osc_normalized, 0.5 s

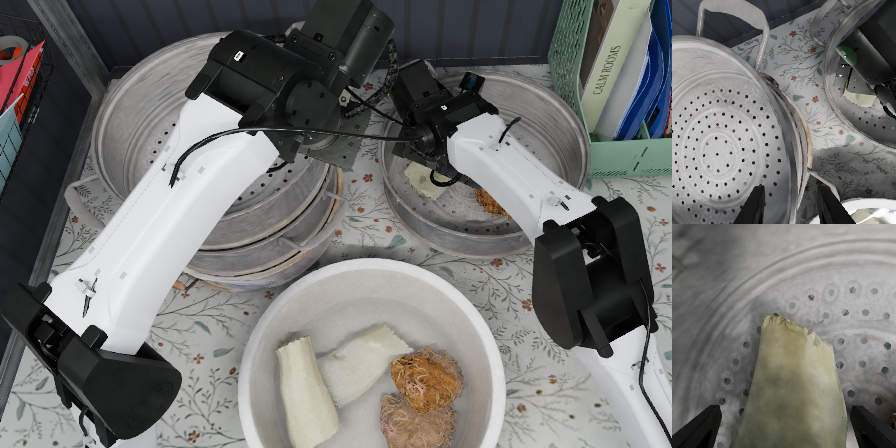R 552 -69 24, 48 -15 -86, -42 -90 -8, 92. L 418 95 266, 55 8 -83, -25 -93 -25, 38. Camera 3 1 793, 48 11 -87, 6 -99 -10

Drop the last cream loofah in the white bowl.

[0.003, -0.002, -0.005, -0.001, -0.004, -0.005, 0.57, 0.002, 0.000, 0.007, -0.009, -0.001, -0.003, 0.19]
